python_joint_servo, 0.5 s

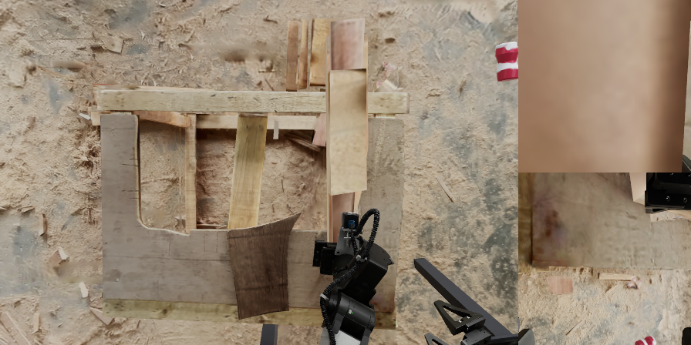R joints 55 62 51 -43 8 -33, 187 -86 869, 46 40 -80, 89 -18 42, 93. L joints -38 111 80 -42 -7 -24, 353 64 759, 31 -8 -95, -23 -97 1, 84. Camera 597 145 1645, -6 9 -99, -17 -98 -8
right.servo_j([0.961, 1.081, 0.890, -0.744, 0.144, -0.571])
right.gripper.move(0.093)
left.servo_j([-0.660, 1.945, 1.404, -0.726, -0.129, -0.411])
left.gripper.move(0.084)

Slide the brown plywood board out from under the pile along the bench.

right.gripper.move(0.094)
left.servo_j([-0.706, 1.623, 1.303, -0.931, -0.163, -0.441])
left.gripper.move(0.094)
